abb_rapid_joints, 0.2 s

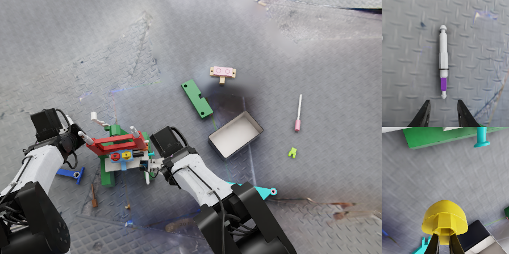R joints 16 109 57 -28 7 -56, 338 -89 87, 20 -6 -98, 93 -32 21, 14. L joints 6 137 91 -16 1 -18, 538 220 60, 47 3 -88, 36 -92 16, 36. Camera 165 -64 875, 34 -10 -93, -29 -96 0
T_ROB_R: MoveAbsJ [15.7,108.6,56.9,-28.2,6.9,-56.2], vmax, fine, tool0;
T_ROB_R: g_MoveTo 13.6;
T_ROB_L: MoveAbsJ [5.8,136.8,90.7,-15.6,1.2,-18.3], vmax, fine, tool0;
T_ROB_L: g_MoveTo 36.0;

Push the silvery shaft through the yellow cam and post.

T_ROB_R: MoveAbsJ [18.1,100.0,49.2,-15.1,4.3,-43.5], vmax, fine, tool0;
T_ROB_R: g_MoveTo 0.0;
T_ROB_L: g_MoveTo 36.6;
